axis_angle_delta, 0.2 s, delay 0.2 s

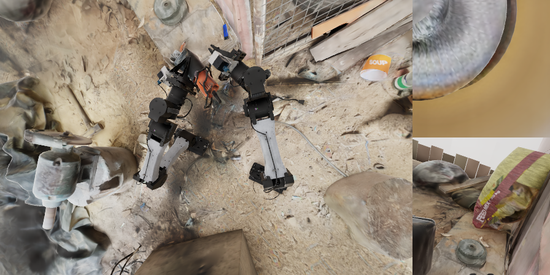R 360 159 484, 33 94 4, 89 -32 31, 9. L 300 214 463, 100 -7 1, 1 30 95, 54. Camera 167 -50 1118, -11 18 -98, 39 -90 -21

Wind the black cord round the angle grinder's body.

right position: -1.1 -1.4 -7.5; rotation: -0.37 0.93 0.01 25.0; gripper: 2.3
left position: -0.4 0.0 3.0; rotation: -0.35 -0.94 0.00 7.4; gripper: 1.4
